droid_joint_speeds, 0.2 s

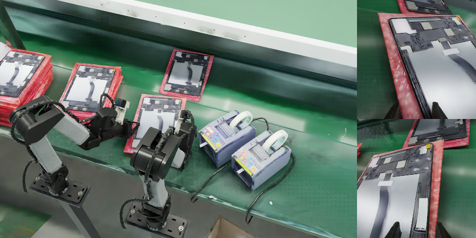R joints -5 91 19 40 -31 3, 349 -133 57, 77 45 -45, 33 -89 -32, 39. L joints -28 90 19 39 -4 -24, 325 34 45, 78 -33 -53, -18 -93 31, 36. Camera -379 -421 1203, 55 21 -81, 33 -94 -1

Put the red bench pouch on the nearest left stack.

[0.13, -0.52, 0.24, -0.69, 0.09, 0.14, 0.59, 0.18, -0.60, 0.14, -0.71, 0.25, 0.04, 0.63]
